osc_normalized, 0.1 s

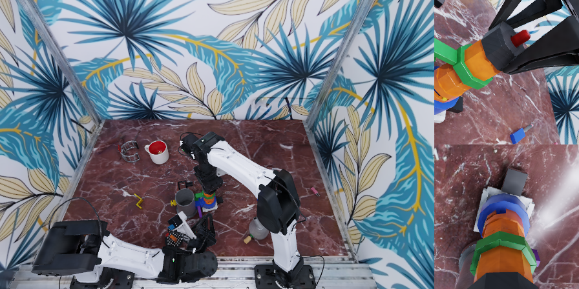R 269 -44 149, -2 0 -100, -87 -50 2, 45. L 158 -42 144, 94 -27 -20, 1 -58 81, 23. Camera -109 -65 883, 62 -1 -78, 0 -100 1

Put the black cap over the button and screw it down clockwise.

[-0.011, -0.002, 0.005, 0.003, 0.007, 0.008, -0.27, 0.000, 0.000, 0.000, 0.000, 0.000, 0.000, 0.50]
